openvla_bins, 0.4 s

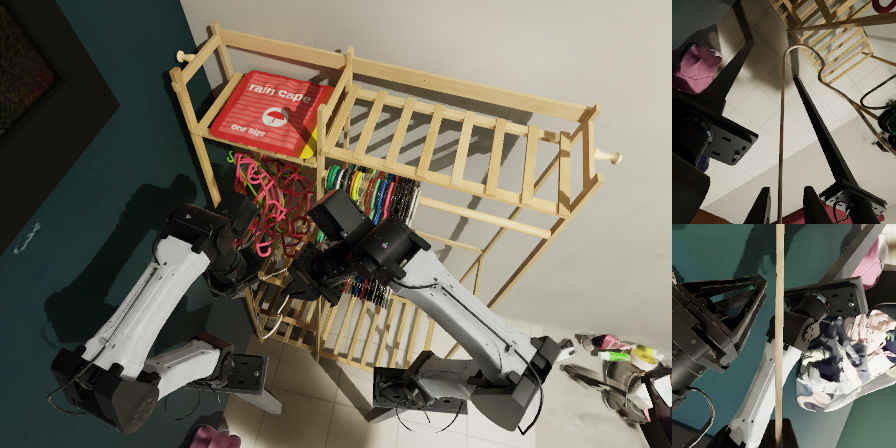R -85 121 648, -72 47 51, 63 75 21, 4. L -184 133 759, 12 53 84, 83 -52 21, 23. Camera 921, 1 -51 -86

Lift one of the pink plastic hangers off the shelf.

151 147 114 94 134 135 0 126 105 157 142 132 145 62
